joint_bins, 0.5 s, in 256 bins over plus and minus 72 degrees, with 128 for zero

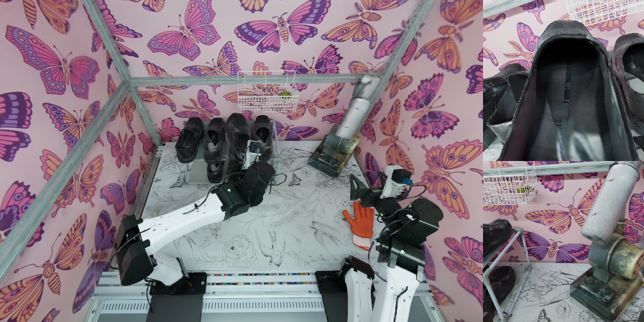R joints -30 25 41 -18 -35 0, 233 -326 351, 99 10 -4, 9 -99 -3, 92. L joints -58 83 73 -14 -65 -5, 328 65 342, 97 15 -18, 9 -95 -30, 68. Camera -127 65 868, 64 0 -77, -1 -100 -1

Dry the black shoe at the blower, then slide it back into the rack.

128 128 128 128 128 128 255 152 140 129 152 162 114 75
